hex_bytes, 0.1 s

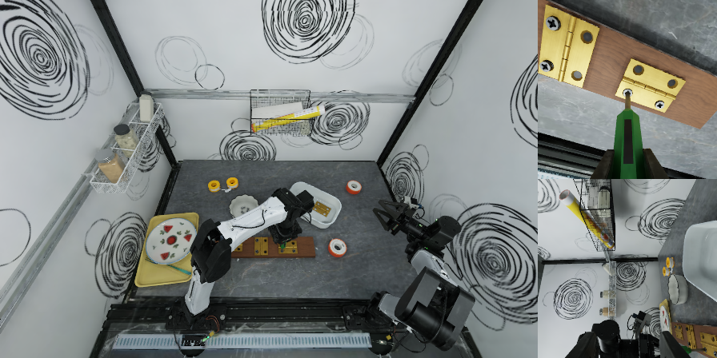R 401 649 421, -71 0 71, -1 100 -1, 49. L 69 765 347, 2 100 -2, 91 -1 41, 21. Camera 900, 2 77 64, 100 -2 0

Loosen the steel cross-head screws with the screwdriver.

8008008008008008007407FE8087FE7FC805590FFF
